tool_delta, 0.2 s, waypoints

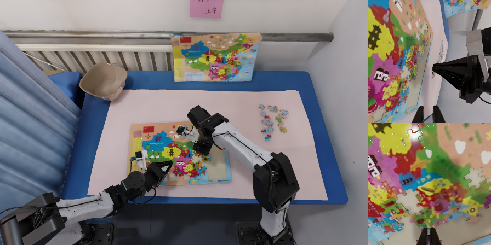R 56 829 301, -12 99 4, 43 1 90, 4. L -71 800 222, 69 34 64, 26 -94 21, 11. Camera 904, -2 89 45, 100 2 0

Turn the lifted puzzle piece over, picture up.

R497516474496501519496 L478538531486504497499
